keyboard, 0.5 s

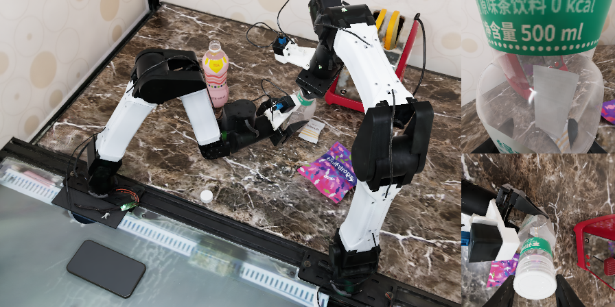R 182 705 745, -6 94 33, 56 -24 79, 40. L 167 837 791, 86 5 51, 47 33 -82, 58. Camera 929, 0 79 62, 100 0 0

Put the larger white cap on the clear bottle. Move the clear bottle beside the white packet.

R> x5 L> x40
